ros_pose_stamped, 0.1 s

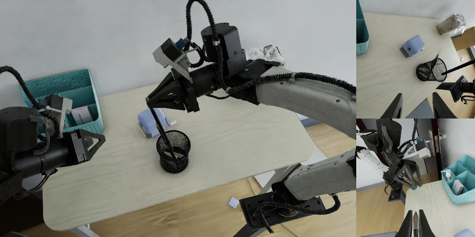R 227 -24 266, -7 98 -20, 96 1 -28, 9. L 205 120 188, 45 -66 -60, -33 -75 58, 40. Camera -122 2 740, 52 -13 -84, -23 -97 0
right_pose: {position: {x: 0.2269, y: -0.0243, z: 0.2660}, orientation: {x: -0.605, y: -0.486, z: -0.358, w: 0.519}}
right_gripper: {position: 0.0094}
left_pose: {position: {x: 0.2048, y: 0.1198, z: 0.1885}, orientation: {x: 0.891, y: -0.075, z: 0.283, w: 0.347}}
left_gripper: {position: 0.0395}

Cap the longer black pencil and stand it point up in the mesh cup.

right_pose: {position: {x: 0.2323, y: -0.0225, z: 0.2318}, orientation: {x: -0.599, y: -0.482, z: -0.369, w: 0.523}}
right_gripper: {position: 0.0025}
left_pose: {position: {x: 0.2066, y: 0.1204, z: 0.1896}, orientation: {x: 0.890, y: -0.075, z: 0.286, w: 0.347}}
left_gripper: {position: 0.0398}
